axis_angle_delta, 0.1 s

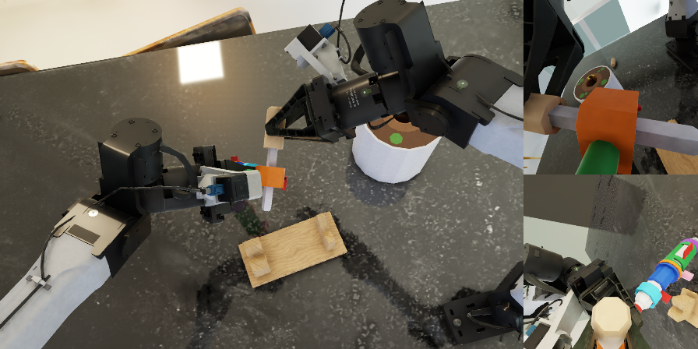R 285 -37 319, 13 91 -40, 20 -42 -89, 24. L 250 -4 262, 3 -94 -33, -88 13 -46, 13. Camera 5 8 844, 39 -2 -92, -24 -97 -8

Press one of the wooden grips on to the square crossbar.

right position: -0.6 0.2 -0.3; rotation: -0.10 0.85 -0.52 0.3; gripper: 0.0
left position: 0.0 0.0 0.0; rotation: -0.41 -0.84 0.36 0.1; gripper: 0.0
